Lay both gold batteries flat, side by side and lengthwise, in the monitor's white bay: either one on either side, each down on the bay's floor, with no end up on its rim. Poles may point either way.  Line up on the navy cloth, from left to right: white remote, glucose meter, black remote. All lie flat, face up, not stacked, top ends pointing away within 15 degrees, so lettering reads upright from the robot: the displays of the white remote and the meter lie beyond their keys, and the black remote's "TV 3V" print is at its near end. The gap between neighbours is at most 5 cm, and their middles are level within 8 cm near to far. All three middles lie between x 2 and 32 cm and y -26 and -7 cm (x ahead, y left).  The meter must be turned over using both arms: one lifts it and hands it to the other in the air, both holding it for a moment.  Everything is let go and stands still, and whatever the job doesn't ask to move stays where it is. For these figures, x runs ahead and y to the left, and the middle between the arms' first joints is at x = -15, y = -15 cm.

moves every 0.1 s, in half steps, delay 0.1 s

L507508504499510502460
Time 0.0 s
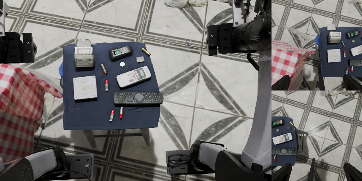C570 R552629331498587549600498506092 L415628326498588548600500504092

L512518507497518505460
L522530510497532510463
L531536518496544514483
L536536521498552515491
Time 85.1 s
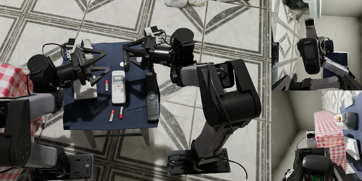C570 R483665344401506515504599485048 L470660333595501532500400505091

R507440500528508504490 L500486512507500500500
R507442500528508504490 L500486512507500500500
R507448500525506505490 L499488509507500500500
R506464501520504505490 L499492506
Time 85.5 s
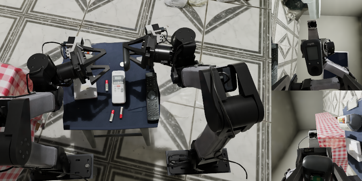C570 R483660344402504518502600492048 L470659334595500532500400503091

R503482502512504503490 L499496502
R503494502
hold
hold
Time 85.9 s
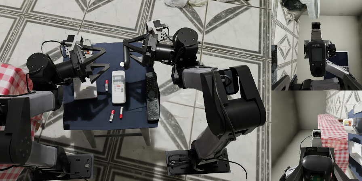C570 R484658344402502519501600497048 L470658335595500532499400501091

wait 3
L514500496
L527498493
L542496492
L549496491
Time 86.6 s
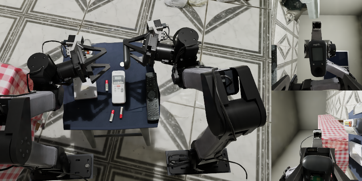C570 R484657344402502519501600498048 L473658334595500531499400501092

L548496497
L541496501
L529496503499494502500
L525496505501494503500
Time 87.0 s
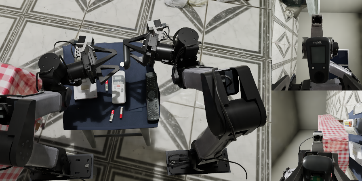C570 R484657344402502519501600498048 L480659333596500529499400503092

L522494506503494502500
L525492505503494502500
L523492504506496501500
L522492506505496503500
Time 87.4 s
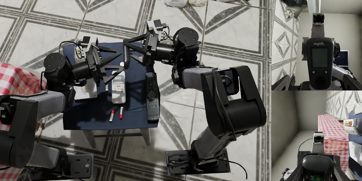C570 R484657344402502519501600498048 L483659333595500530499400504092

L520494505505496503500
L520496505503496502500
L517498503503496502500
L514498504503496502500
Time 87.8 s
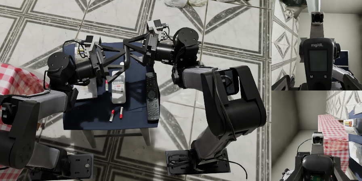C570 R484657344402502519501600498048 L485658333595500530499400503092

L510498503503496502500
L507498504
L507498504
L506500501
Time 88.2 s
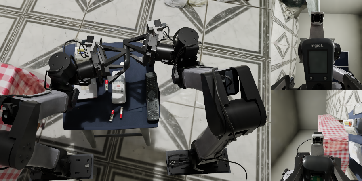C570 R484657344402502519501600498048 L485658334595500531499400503092

L506500501
L506500501
hold
hold
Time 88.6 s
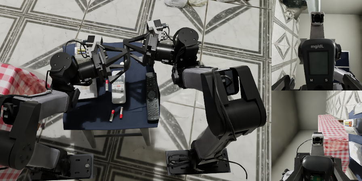C570 R484657344402502519501600498048 L486659334595501531500400502092

hold
L498496499
L499494497
L499494497
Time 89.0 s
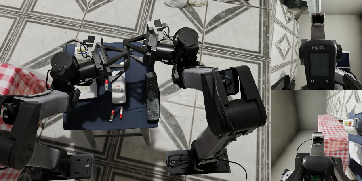C570 R484657344402502519501600497048 L486659334595501532501400502092

L499494497
L501496498
hold
hold
L501498498500500500460
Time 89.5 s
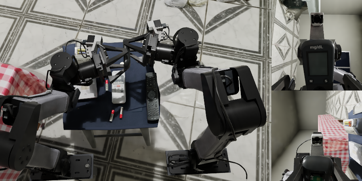C570 R484657344402502519501600497048 L486658334595501532500400502092

L500498500500500500460
L501498498500500500460
L500502500500500500473
L500506500497500501481
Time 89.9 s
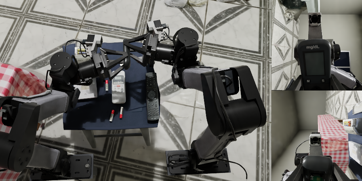C570 R484658344402502520501600497048 L486658334595501532500400501044

L500504500497500501482
L500504500498500499482
L500504500
L500504500
L500504500
L500504500
L500504500
L500504500
L500504500
L500504500
L500504500
hold
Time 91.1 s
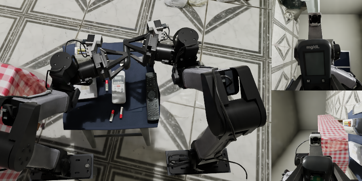C570 R484658344402502520501600497048 L486658334595500532500400500044

L499504497
hold
L499504497
hold
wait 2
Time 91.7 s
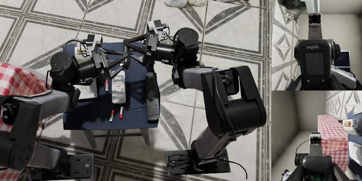C570 R484658344402502520501600497048 L486658334595500532500400500044

hold
hold
hold
hold
R499498502500500500540
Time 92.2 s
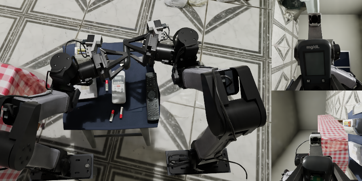C570 R484658344402502520501600497048 L486658334595500532500400500044

R499498502500500500540
R500500500500500500531
L501496503
L500496504
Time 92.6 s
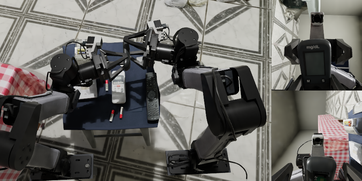C570 R484657344402502520501600496089 L486659333595500532499400503044

L500494504
L500494504
L500494504
L500494504
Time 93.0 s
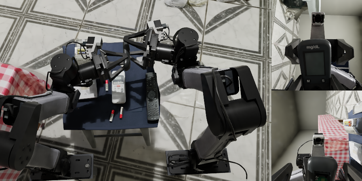C570 R484657344402502520501600496089 L486659333595501532500400504044

L500492504
R524500502502500497500 L494492503
R549500503501500494500 L485494503
R576500500503500488500 L489502498504500509490
